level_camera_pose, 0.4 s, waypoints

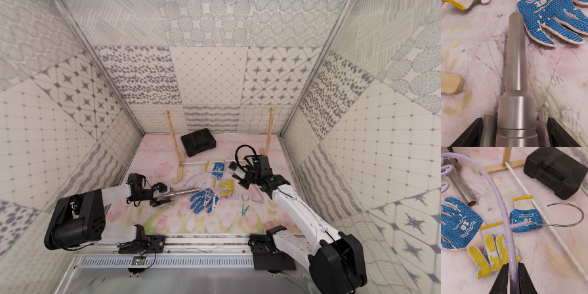R 78 629 324, -62 65 44, 43 -18 88, 9. L -301 769 272, 71 66 25, 20 15 -97, 68. Camera 800, 0 77 63, 100 0 0
R520657331438565544543482588009 L425692318571566525520515403068

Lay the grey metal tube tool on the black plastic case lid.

R520657331438565543542482589000 L425696318571566525520515403064
